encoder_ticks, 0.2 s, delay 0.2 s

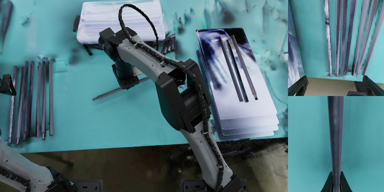R joints 37 139 119 -71 -1 103, 370 56 30, -1 1 -100, -91 -41 1, 12. L joints 38 110 96 -76 0 27, 285 455 123, 0 -1 -100, 20 -98 1, 93. Camera 3 -1 709, 43 -1 -90, 0 -100 1
2473,3625,3403,1242,2037,3218,12,2485,3304,3137,1188,2049,2358,93

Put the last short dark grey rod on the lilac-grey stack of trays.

2392,3526,3490,1062,2047,2980,0,2485,3304,3137,1188,2049,2358,93
